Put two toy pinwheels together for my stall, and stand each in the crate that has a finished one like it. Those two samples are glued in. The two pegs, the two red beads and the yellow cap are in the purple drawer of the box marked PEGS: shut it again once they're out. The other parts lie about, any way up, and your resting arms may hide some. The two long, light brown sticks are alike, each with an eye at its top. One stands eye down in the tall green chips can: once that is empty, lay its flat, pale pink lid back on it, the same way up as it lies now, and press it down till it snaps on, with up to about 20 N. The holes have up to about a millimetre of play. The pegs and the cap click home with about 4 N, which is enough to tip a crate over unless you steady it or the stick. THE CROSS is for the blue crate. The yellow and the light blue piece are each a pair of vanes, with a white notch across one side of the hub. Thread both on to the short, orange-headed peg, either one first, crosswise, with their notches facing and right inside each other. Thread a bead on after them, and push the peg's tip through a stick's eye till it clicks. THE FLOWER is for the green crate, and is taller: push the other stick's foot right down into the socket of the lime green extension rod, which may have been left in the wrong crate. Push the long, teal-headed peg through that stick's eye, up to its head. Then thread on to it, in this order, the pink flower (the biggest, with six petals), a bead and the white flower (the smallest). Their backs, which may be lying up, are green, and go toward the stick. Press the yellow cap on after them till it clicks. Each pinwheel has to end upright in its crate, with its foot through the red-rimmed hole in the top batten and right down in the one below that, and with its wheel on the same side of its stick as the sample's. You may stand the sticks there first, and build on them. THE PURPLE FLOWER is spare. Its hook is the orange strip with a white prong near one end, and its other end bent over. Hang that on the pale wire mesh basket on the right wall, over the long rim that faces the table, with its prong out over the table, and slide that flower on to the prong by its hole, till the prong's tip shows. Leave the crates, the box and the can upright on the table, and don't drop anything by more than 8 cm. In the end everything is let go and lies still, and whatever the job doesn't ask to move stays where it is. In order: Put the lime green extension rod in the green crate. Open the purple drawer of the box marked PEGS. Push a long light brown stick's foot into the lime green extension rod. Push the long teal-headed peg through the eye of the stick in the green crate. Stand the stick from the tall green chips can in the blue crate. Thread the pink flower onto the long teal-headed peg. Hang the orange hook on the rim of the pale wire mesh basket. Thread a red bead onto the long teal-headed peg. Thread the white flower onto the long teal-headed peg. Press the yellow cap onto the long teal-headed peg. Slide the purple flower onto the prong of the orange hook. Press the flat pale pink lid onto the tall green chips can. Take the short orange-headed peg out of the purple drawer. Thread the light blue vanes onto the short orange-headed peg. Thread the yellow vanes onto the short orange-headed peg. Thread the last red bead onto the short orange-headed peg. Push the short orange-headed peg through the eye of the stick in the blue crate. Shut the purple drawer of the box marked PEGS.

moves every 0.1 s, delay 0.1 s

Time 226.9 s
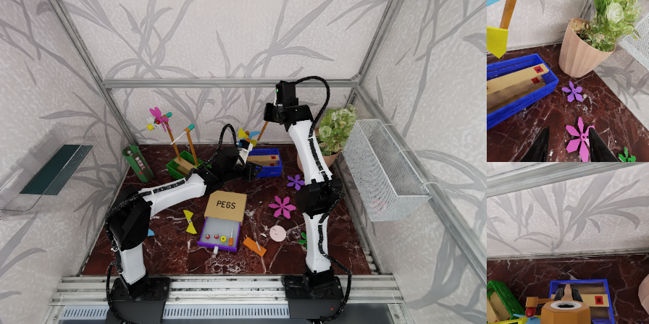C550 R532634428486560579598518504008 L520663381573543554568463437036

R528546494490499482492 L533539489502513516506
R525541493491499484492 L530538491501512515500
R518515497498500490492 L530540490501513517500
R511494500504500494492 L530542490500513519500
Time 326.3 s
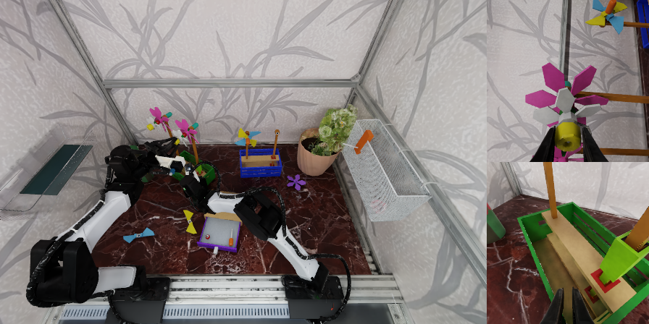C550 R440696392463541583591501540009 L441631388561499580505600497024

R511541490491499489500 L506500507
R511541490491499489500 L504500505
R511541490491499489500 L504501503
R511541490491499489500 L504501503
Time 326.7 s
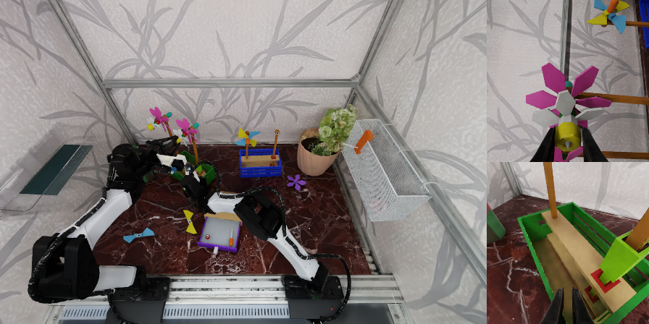C550 R440696392463541583591501540009 L441631389561499580505600498024

R511541490491499489500 L504501502
R511541490491499489500 L504501502
R511542489491499489500 L504502501
R511542489491499489500 L504502502
R511542490491499489500 L504502502
R512542490491499489500 L500501498
R512541490491499489500 L497501494
R511542489491499489500 L494500490500500500490
R511542490491499489500 L491500487
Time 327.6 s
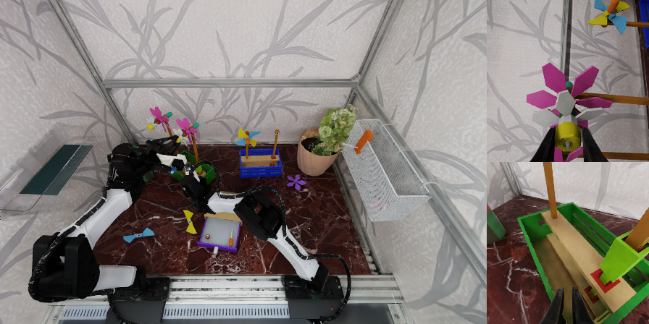C550 R440696392463541583591501540009 L441631389561499579505600497024

R507527493494499493500 L493500488500501500514
R503512497497500497500 L494500491500501500514
R499501499500500500500 L495499493500500500513
R503490492 L488500483
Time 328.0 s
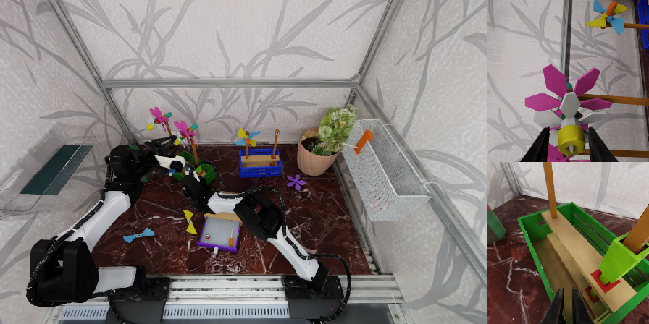C550 R440696392463541583591501540009 L441631387562499579505600498036

R506478486 L479501472
R521473485498500496500 L481505466497501498500
R533467485497500492500 L490508466495502497500
R538463487498500491500 L500514470492504496500
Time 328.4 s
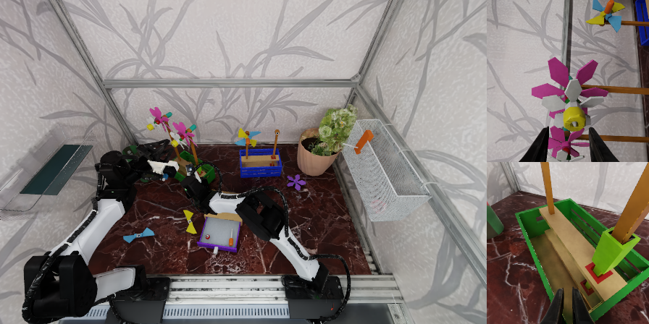C550 R446696389465546582591497540009 L436630380561498579505600499036

R540465493499500491500 L511523478487504494500
R543469499500500492500 L519528484484504492500
R546472504500500492500 L526531488483504491500
R534471505502500495500 L521526491485503493500
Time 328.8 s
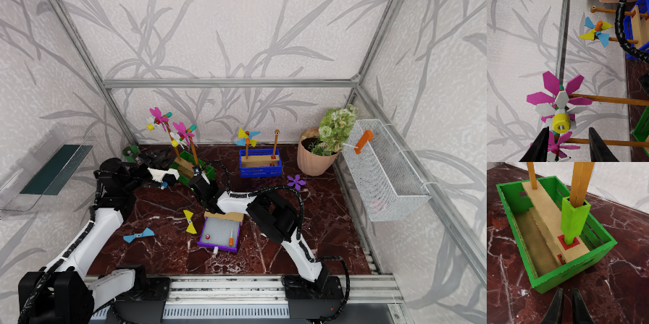C550 R460698386473557578590487541009 L442636374566503575510599487036

R531470506502500497500 L519525491486501494500
R531469506502499498500 L521525491486500494500
R538471506501499498500 L526530490484500494500
R529468507 L520525491486499495500
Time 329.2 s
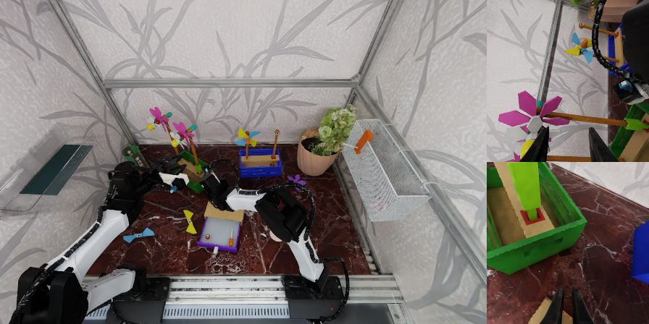C550 R472700386479563575589480541009 L451643371569509571513596475036

R529468510504501502500 L517524492486498495505
R529470510504501503500 L518527491485498496505
R536473511503501503500 L524532489484499496500
R527469512504501505500 L518528491486499497500
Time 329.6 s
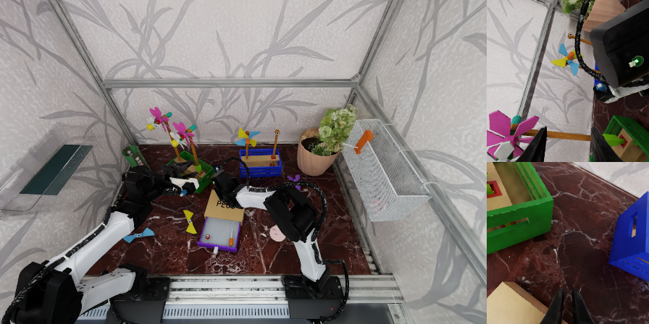C550 R484702387484567572589478540009 L460648367571515569516592464041

R527467515505501507510 L517528491486498498507
R527467514505501508510 L519527490485498498507
R533469514505502508505 L524530487484499498500
R524466515506502508500 L519527489486499499500
